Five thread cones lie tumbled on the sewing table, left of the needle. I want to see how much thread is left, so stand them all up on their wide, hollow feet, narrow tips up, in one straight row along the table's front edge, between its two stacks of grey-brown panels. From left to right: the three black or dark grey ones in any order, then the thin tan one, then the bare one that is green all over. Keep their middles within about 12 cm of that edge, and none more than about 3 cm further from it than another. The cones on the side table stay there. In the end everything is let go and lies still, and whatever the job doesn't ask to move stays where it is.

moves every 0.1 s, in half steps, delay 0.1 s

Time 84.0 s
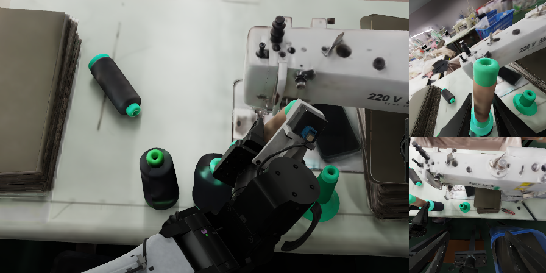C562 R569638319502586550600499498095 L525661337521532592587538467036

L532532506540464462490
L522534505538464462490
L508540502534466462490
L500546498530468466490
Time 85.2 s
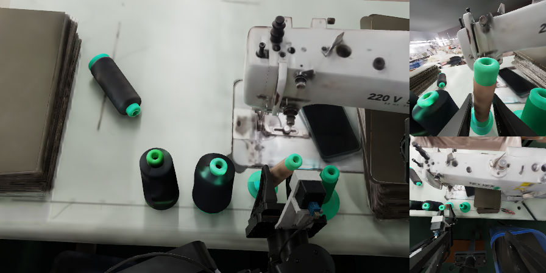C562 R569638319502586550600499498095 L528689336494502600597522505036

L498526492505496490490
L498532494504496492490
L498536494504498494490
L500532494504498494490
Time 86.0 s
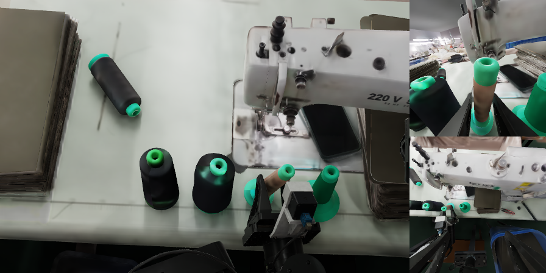C562 R569638319502586550600499498095 L527695335492501600598519508036

L504516496
L504510496
L504510496
L504512496
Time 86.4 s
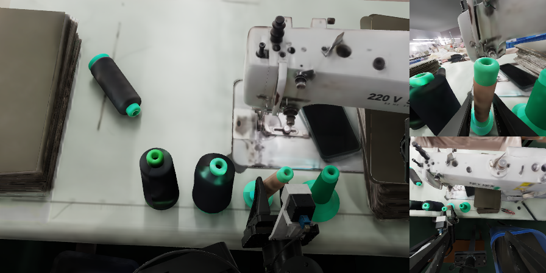C562 R569638319502586550600499498095 L527696335492500600598519508036

L504512496
L504510498
L504502498
hold
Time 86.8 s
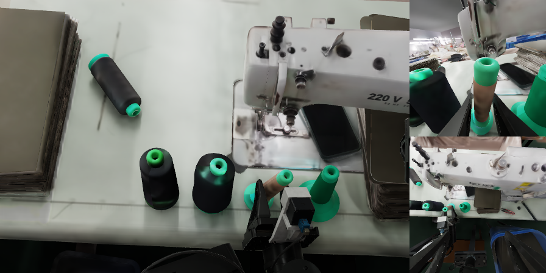C562 R569638319502586550600499498095 L527698334492500600598518508036

hold
hold
hold
hold
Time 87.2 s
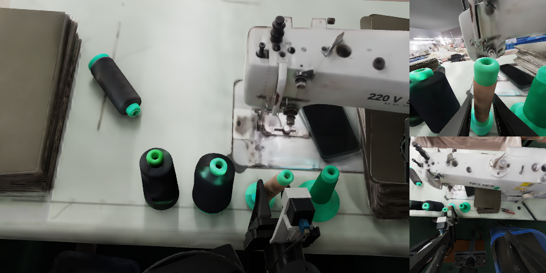C562 R569638319502586550600499498095 L527697334492499600598516508036

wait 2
L500502502498500502524
L500502500498500502524
L500502500498500502517
hold
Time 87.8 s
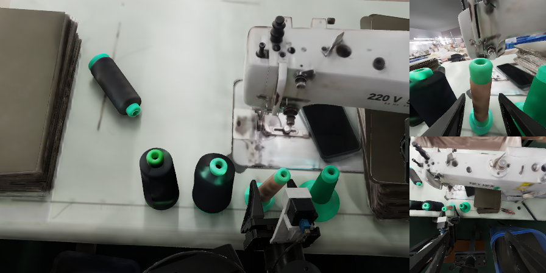C562 R569638319502586550600499498095 L528697334492500600598517508058

hold
hold
hold
L500496500
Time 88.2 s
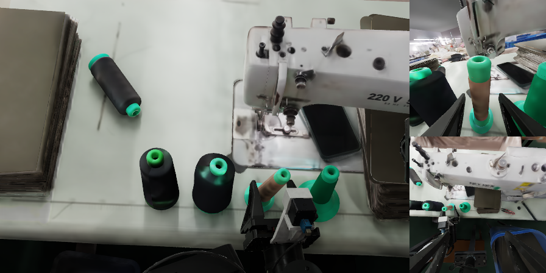C562 R569638319502586550600499498095 L528698334492500600598519508058

L501484490
L503472480504500496500
L506450464502502494500
L509430451500502492500
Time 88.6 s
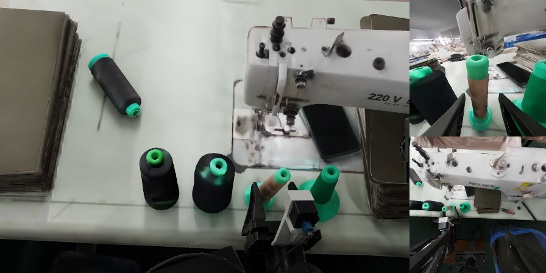C562 R569638319502586550600499498095 L528698333492500600598519508058

L507416450495502488500
L508420456493502486500
L496440464489502491500
L486460471488502495500
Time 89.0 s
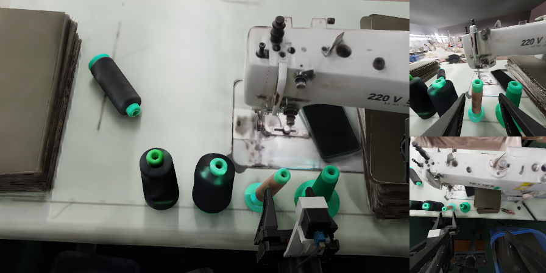C562 R569638319502586550600499498095 L532683325496502600599509504058

L477472477484500497500
L471474484484500497500
L462472492482498497500
L458472502480498497500
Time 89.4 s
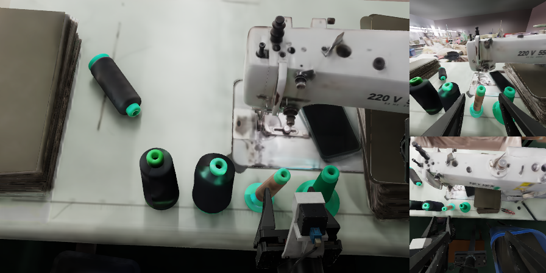C562 R569638319502586550600499498095 L529676322496508600600504503058

L451474519478496497500
L446472533474494495500
L435478550472490498500
L433484556470490500500
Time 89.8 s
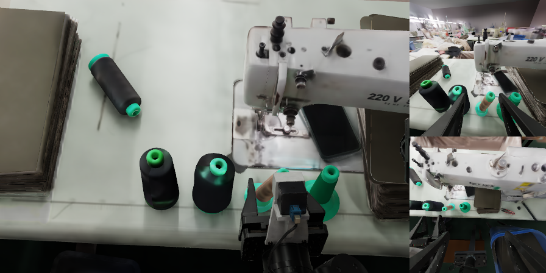C562 R569638319502586550600499498095 L523670324494518598600501506058

L435492558470492502500
L439498557470492502500
L441498557470492500500
L443494557472492498500
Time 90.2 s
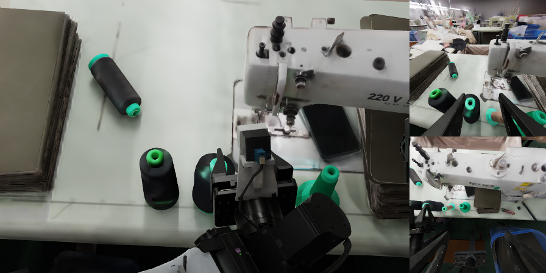C562 R569638319502586550600499498095 L514668333488529595599502512058

L441494557474492497500
L441496557474492495500
L441498557476492495500
L443500557476492495500
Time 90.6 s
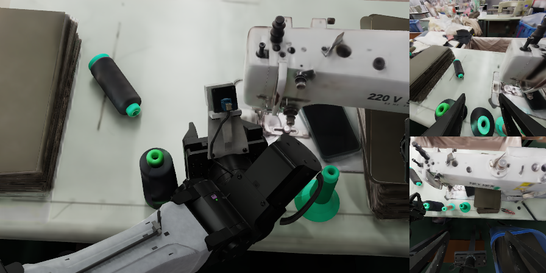C562 R569638319502586550600499498095 L503667345481542589598502520058

L445510557476492495500
L447520557474492495500
L447534557472492498513
L447542555472492498513
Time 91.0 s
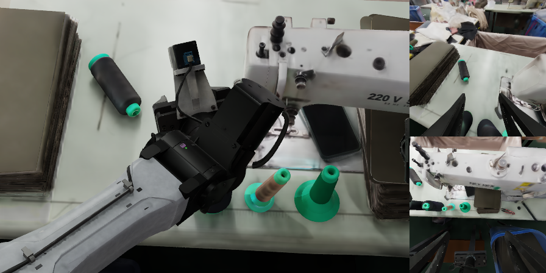C562 R569638319502586550600499498095 L493666355477551583596500527061

L449548553472490496507
L451550551474488495500
L455558549476486493500
L454566545478484493500
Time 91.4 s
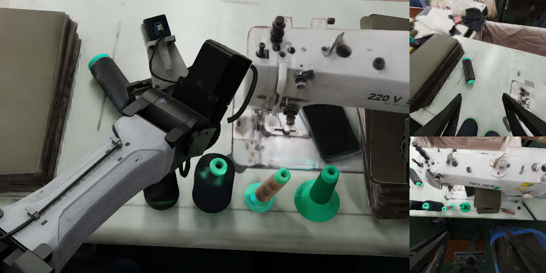C562 R569638319502586550600499498095 L484671364472561574594502534071

L458574538480480493500
L462578534480478493500
L469578526484478493500
L473572516488480493500
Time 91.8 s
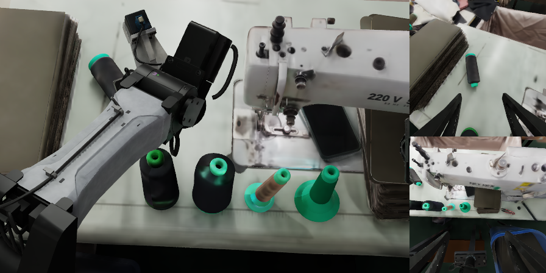C562 R569638319502586550600499498095 L478682371467569564590503543071

L476562509492482492500
L484540507496486494500
L486534507496488496500
L486532505498488496500
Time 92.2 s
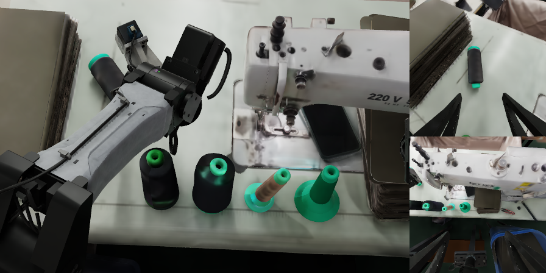C562 R569638319502586550600499498095 L476690372464573559587502550071

L486532505498488496500
L484532505496490498500
L484532505496490498500
L484532505496490500500
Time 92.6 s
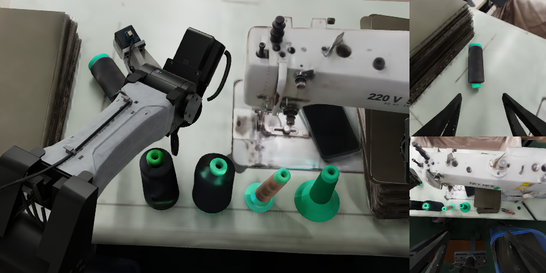C562 R569638319502586550600499498095 L475693372463573557585501553071

L486530505498490498500
L486526505498492500500
L486520505498494500500
L486516505
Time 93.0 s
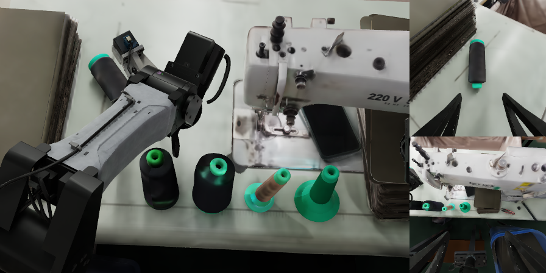C562 R569638319502586550600499498095 L475696372462574555583501556071

L488514505
L488514505
L488514505
L490512505
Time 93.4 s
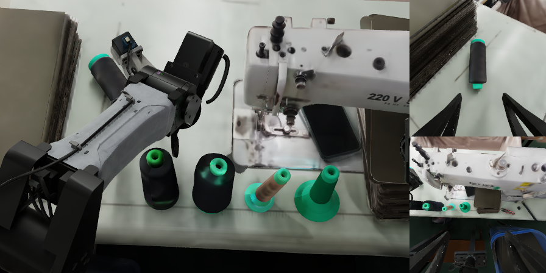C562 R569638319502586550600499498095 L474697372461574554582501557071

L494506504
hold
L502496502
L502496502
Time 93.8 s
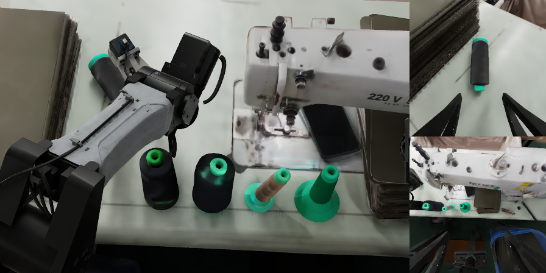C562 R569638319502586550600499498095 L473699372460575553582502558071

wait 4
L489514513500502502500
L477530523498504504500
L472544532
L470550532496504504500
L479540525496506502500
